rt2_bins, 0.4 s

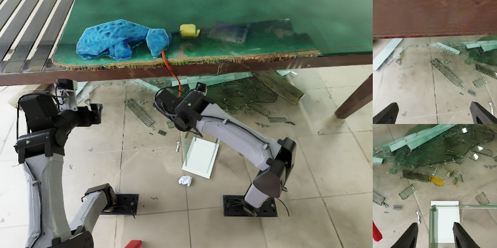R 280 -59 302, 59 -22 -78, -33 -94 2, 47. L 277 321 355, 82 -2 -57, -1 -100 3, 92. Camera -90 -29 898, 49 1 -87, 1 -100 0

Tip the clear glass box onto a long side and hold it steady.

0 128 128 128 128 129 129 255 128 128 128 128 128 128 0
